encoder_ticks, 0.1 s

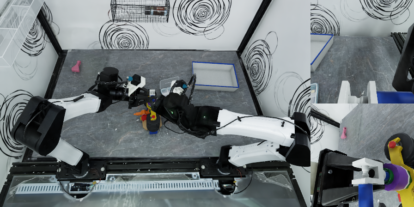R joints 68 65 47 -13 28 74, 205 -5 244, 72 53 -44, 1 -65 -76, 35. L joints -28 85 40 20 60 22, 249 11 208, 0 -98 -19, -100 0 0, 26. Camera -196 20 860, 53 -4 -85, -3 -100 3
2825,2793,2585,1905,2367,2891,35,1734,3011,2506,2276,2733,2297,26

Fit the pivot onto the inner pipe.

2813,2810,2565,1948,2354,2882,34,1734,3011,2506,2276,2733,2297,14
